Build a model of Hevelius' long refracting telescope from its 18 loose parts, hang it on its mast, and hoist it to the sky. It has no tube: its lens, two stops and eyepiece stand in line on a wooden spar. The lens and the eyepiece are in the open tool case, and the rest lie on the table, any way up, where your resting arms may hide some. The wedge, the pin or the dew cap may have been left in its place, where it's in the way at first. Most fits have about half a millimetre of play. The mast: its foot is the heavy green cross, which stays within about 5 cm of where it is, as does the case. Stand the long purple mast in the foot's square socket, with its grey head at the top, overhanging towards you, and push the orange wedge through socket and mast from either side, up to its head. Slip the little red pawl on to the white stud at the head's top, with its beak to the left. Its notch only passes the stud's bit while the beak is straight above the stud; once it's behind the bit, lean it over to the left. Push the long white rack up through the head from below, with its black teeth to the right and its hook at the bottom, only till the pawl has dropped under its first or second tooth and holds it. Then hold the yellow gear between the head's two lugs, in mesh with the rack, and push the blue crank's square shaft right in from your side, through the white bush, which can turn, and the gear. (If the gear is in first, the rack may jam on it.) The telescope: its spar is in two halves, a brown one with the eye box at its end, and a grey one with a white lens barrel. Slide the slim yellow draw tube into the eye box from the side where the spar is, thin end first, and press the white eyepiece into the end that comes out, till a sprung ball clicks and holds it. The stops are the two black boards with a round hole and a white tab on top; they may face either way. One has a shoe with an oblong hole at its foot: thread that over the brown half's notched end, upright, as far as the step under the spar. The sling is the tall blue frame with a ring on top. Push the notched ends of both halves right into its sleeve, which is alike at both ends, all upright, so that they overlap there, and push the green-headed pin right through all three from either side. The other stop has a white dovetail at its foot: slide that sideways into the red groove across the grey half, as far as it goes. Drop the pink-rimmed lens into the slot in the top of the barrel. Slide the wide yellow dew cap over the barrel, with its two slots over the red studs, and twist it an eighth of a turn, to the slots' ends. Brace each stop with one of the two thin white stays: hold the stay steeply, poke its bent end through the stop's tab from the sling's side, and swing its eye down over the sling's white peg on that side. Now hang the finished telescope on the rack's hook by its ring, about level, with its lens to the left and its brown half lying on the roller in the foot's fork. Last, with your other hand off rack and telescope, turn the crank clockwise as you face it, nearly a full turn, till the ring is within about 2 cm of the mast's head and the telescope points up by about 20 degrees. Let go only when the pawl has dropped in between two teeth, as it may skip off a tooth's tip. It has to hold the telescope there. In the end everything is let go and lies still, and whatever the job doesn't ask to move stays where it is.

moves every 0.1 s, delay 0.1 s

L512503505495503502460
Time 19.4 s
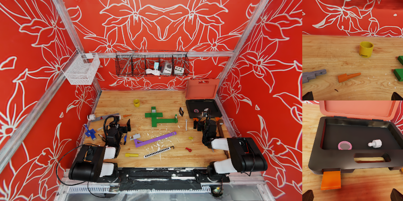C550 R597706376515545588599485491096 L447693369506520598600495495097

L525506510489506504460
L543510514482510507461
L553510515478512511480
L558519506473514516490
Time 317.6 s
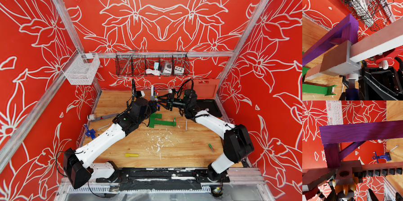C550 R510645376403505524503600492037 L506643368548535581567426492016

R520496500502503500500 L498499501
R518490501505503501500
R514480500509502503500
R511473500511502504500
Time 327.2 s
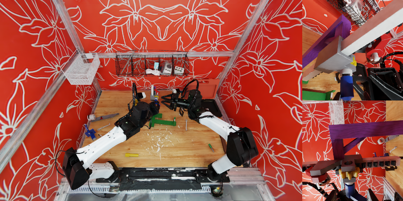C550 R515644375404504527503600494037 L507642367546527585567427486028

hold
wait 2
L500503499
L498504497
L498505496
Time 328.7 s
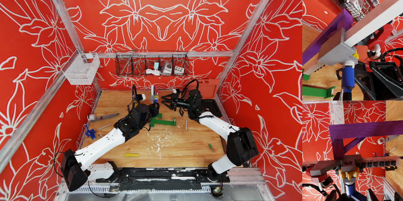C550 R515644375404504527503600494037 L507644365547527584567427486028

L499500502
L499500502
hold
hold
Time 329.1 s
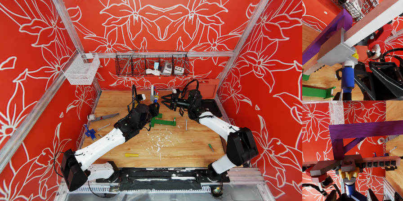C550 R515644375404504527503600494037 L507644365547527584567427485028

L499501501499500500472
L498501502499499500472
L498501502500499500491
L498501502
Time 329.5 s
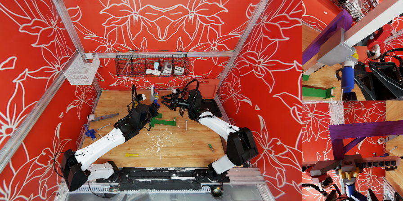C550 R515644375404504527503600494037 L507644365547527584567427485000

L498501504
L499501506
L499501507
L499502508
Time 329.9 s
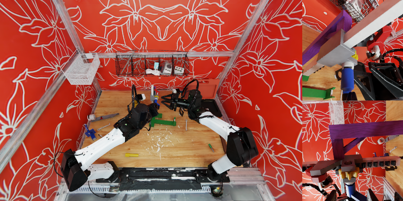C550 R515644375404504527503600494037 L507643365547526584567427485000

L500502508
L501501507
L501500506
L500499505
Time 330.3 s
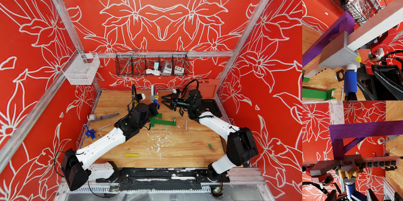C550 R515644375404504527503600494037 L507644366547527584567427486000

L500498505
L500498505
L500498505
L500498504
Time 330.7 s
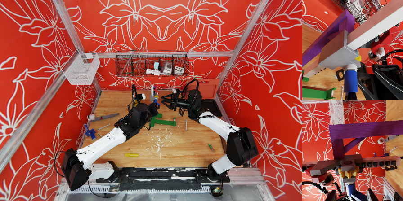C550 R515644375404504527503600494037 L507645367547527584567427486000

L500496503
L500494501
L500495501
L500496500
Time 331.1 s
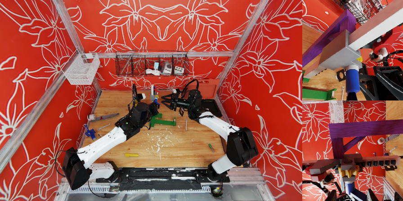C550 R515644375404504527503600494037 L507644367547527584567427486000

hold
hold
hold
hold
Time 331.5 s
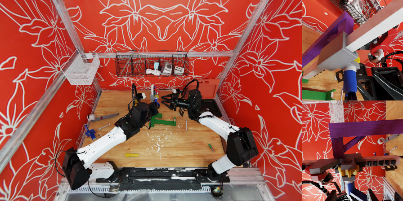C550 R515644375404504527503600494037 L507644367547527584567427486000

hold
R511506506502504496500 L500500500500500500514
R522512511505509493500 L499500500499500500506
R540522516507516487500 L494499491499501501500
R553529518509522482500 L489498482499501502500
R561535516510524477500 L476502479498502506500
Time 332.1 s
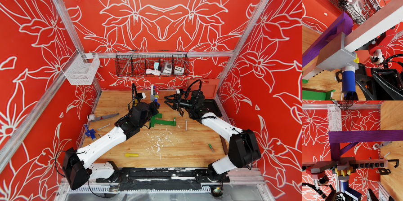C550 R525648379408510539510599498037 L507643367547527584567427486003

R564539513510524473500 L465508478498502510500
R566543510508522470500 L464520483496503513500
R567546507505521468500 L469533488493503516500
R568548503502518466500 L484536491492504513500
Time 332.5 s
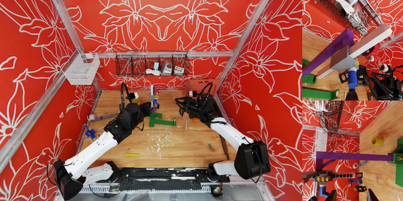C550 R545657382425526561534594503037 L495638362544526586571431484003

R568548498500516465500 L495533492492504510500
R568548494497513464500 L499526492494504507500
R567549490494511464500 L499521494495503505500
R567549485491509464500 L499518495496502504500
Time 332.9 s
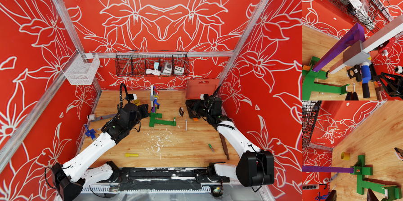C550 R566668382449545573562578495037 L494642362545531584574435484003

R566549481488506465500 L498518495496501503500
R566548477486503466500 L498514496496501502500
R565546474484501468500 L499508497
R563544471481498470500 L499502498
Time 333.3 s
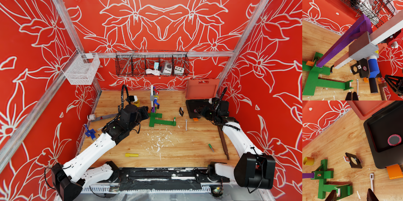C550 R588680377473565571582554482037 L494646361545536582576436486003

R561544469479496472500
R560543467477494474500
R560540466476492476500
R558535465476490479500
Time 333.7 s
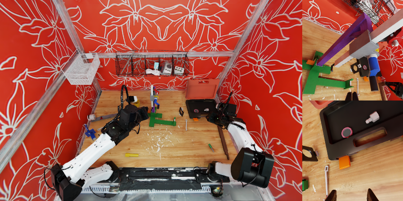C550 R608692368492582557593527474037 L493646360545536582576436486003

R556533464476488482500
R548531464477487486500
R542529464478487490500
R530527470482488493500
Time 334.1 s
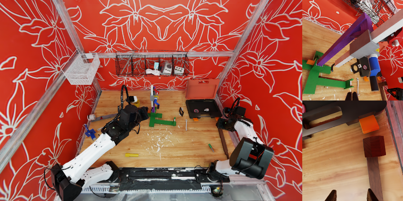C550 R625701358503592539597506477037 L493646360545536582576436486003

R523525476486490496500
R512518485490492498500
R505513490493494500500
R500509493494496501500
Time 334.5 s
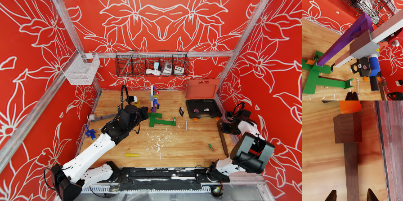C550 R631706354505595531599500484037 L493646360545536582576436486003

R499507494495498502500
R499507494495499502500
R499507494496499502500
R499506495496500502500
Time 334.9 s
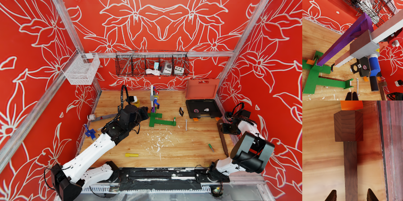C550 R631707353505596529599499486037 L493646360545536582576436486003

R499503497
R499501498
hold
R501498502
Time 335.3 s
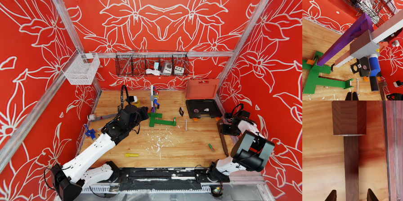C550 R631708352503596526599500486037 L493646360545536582576436486003

R501498502
R501499502
hold
hold
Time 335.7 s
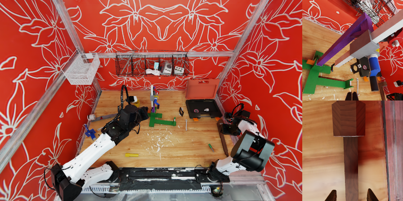C550 R631708352503596527599500486037 L493646360545536582576436486003

R499506503
R498512505500499501500
R498518507
R498521508
R497518506
R496517505
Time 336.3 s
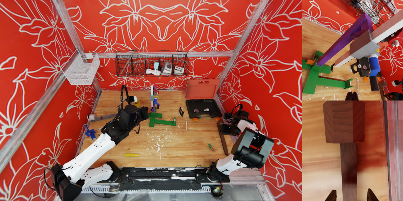C550 R632712354503597526599501486037 L493646360545536582576436486003

R496515505
R496515504
R496515503
R496514502
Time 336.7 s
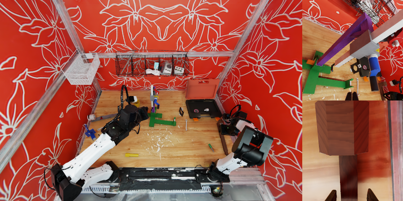C550 R632716355503596526599501486037 L493646360545536582576436486003

R496514503
R495514503
R495512502
R495509501
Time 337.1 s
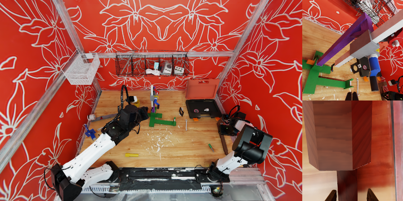C550 R632718356503596527599500486037 L493646360545536582576436486003

R495507500
R494506499
R494507498
R494507498
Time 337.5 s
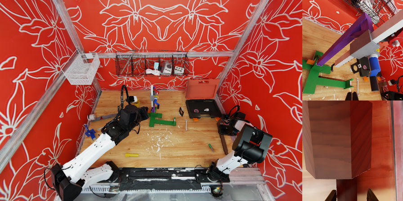C550 R632719356503596527599500486037 L493646360545536582576436486003

R495505498
R497502500
hold
hold
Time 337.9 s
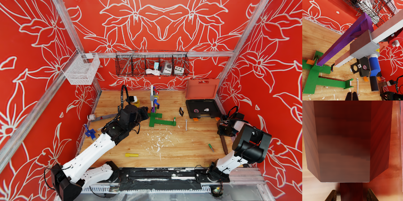C550 R631720356503596527599501486037 L493646360545536582576436486003

R500498500498499500500
R500496499497498500500
R500496499497498500500
R501495500
